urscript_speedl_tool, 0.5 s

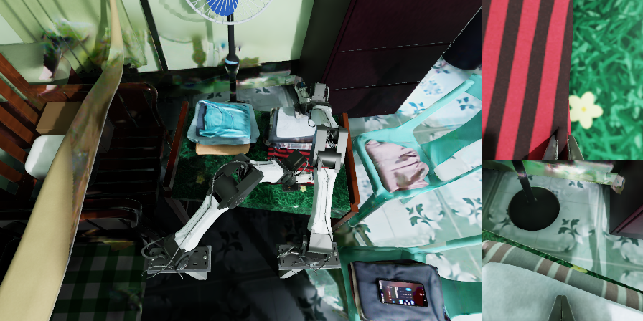R 266 936 795, -19 73 65, 96 -2 29, 0. L 237 1009 446, 49 86 14, -2 17 -99, 9. Camera 1029, 0 88 48, 100 0 0

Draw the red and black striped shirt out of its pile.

speedl(in_tool([0.000, -0.001, 0.001, 0.00, 0.00, 0.00]), a=5) # right
rq_move(255) # right
speedl(in_tool([-0.011, 0.114, -0.003, -0.12, 0.01, -0.04]), a=5) # left
rq_move(255) # left
